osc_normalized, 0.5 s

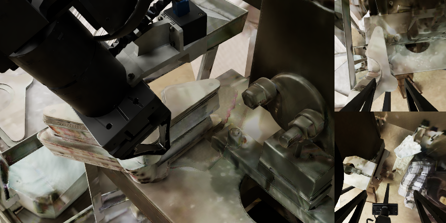R 279 -352 303, 47 1 -88, 1 -100 -1, 93. L 266 141 93, 44 -23 -87, -46 -89 0, 57. Camera -26 -47 460, 62 34 -70, 49 -87 0

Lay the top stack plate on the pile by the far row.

[0.000, 0.000, 0.000, 0.000, 0.000, 0.000, -1.00, 0.005, 0.005, -0.002, -0.001, -0.003, 0.006, 0.40]
